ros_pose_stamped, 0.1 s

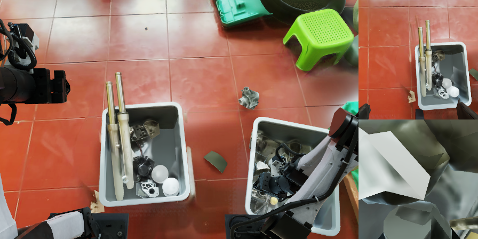R 172 -311 36, 8 28 -96, -28 -91 -29, 47. L 278 296 561, 49 -1 -87, 2 -100 2, 92. Camera -26 4 1056, 43 0 -90, 1 -100 1
right_pose: {position: {x: 0.1721, y: -0.3115, z: 0.0361}, orientation: {x: -0.978, y: 0.148, z: -0.020, w: 0.146}}
right_gripper: {position: 0.0466}
left_pose: {position: {x: 0.2782, y: 0.2958, z: 0.5613}, orientation: {x: 0.967, y: 0.013, z: 0.254, w: 0.008}}
left_gripper: {position: 0.0918}

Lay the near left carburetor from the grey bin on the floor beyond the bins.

right_pose: {position: {x: 0.1721, y: -0.3132, z: 0.0395}, orientation: {x: -0.978, y: 0.147, z: -0.021, w: 0.146}}
right_gripper: {position: 0.0012}
left_pose: {position: {x: 0.2784, y: 0.2958, z: 0.5615}, orientation: {x: 0.967, y: 0.013, z: 0.255, w: 0.008}}
